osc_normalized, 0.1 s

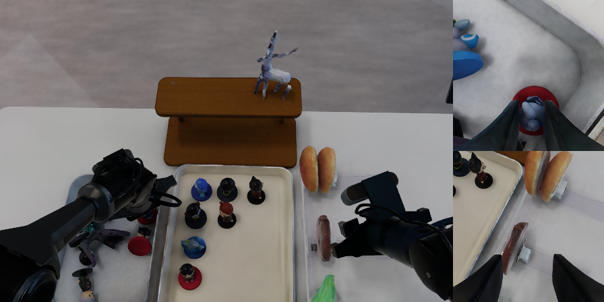R 293 -177 188, 51 24 -82, 41 -91 -1, 38. L 375 216 44, 22 15 -96, 57 -83 0, 18. Camera 5 -12 866, 52 7 -85, 6 -100 -4

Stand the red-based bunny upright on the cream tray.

[0.000, 0.000, 0.000, 0.000, 0.000, 0.000, 0.22, -0.004, -0.022, 0.084, -0.001, -0.005, -0.006, 1.00]
